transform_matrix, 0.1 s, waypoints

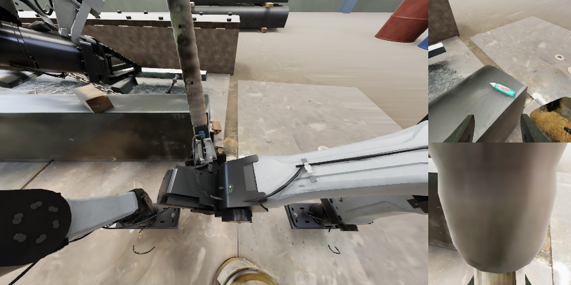R 167 104 288, 92 19 -34, 20 -98 2, 26. L 278 271 480, 64 -65 -42, -71 -71 2, 49. Camera -47 69 602, 60 0 -80, 0 -100 0
right matrix: 0.327 0.202 0.923 0.167 0.082 -0.979 0.185 0.104 0.942 0.015 -0.336 0.288; gripper: 0.026
left matrix: 0.305 -0.709 0.636 0.278 -0.283 -0.705 -0.650 0.271 0.909 0.019 -0.415 0.480; gripper: 0.049

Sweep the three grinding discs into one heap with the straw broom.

right matrix: 0.332 0.203 0.921 0.166 0.081 -0.979 0.187 0.104 0.940 0.013 -0.342 0.280; gripper: 0.000
left matrix: 0.304 -0.706 0.640 0.278 -0.285 -0.708 -0.646 0.271 0.909 0.014 -0.416 0.480; gripper: 0.048
